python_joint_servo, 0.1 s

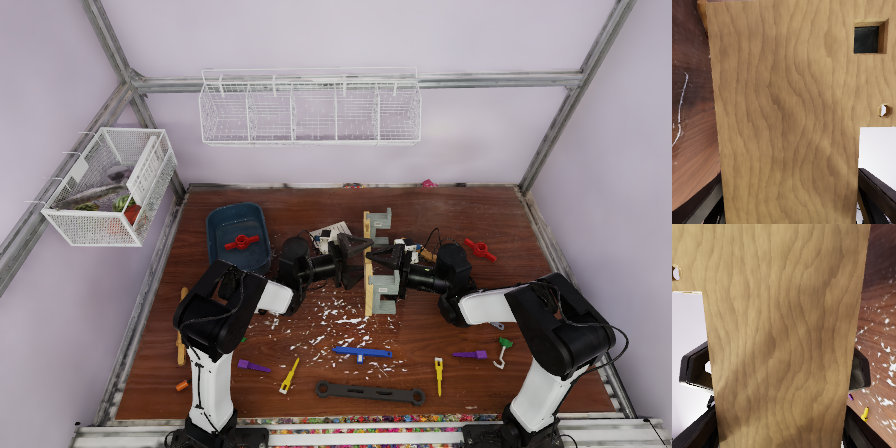R joints 23 103 39 59 -51 97, 335 -22 156, 28 96 -8, -20 -2 -98, 77. L joints -26 114 49 62 47 -97, 371 -16 152, 28 -96 -3, 17 2 99, 87. Camera -121 63 886, 63 -1 -78, -1 -100 0
right.servo_j([0.405, 1.789, 0.676, 1.022, -0.896, 1.689])
right.gripper.move(0.077)
left.servo_j([-0.458, 1.982, 0.860, 1.076, 0.817, -1.687])
left.gripper.move(0.087)

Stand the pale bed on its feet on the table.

right.gripper.move(0.064)
left.servo_j([-0.464, 1.987, 0.872, 1.060, 0.802, -1.688])
left.gripper.move(0.088)
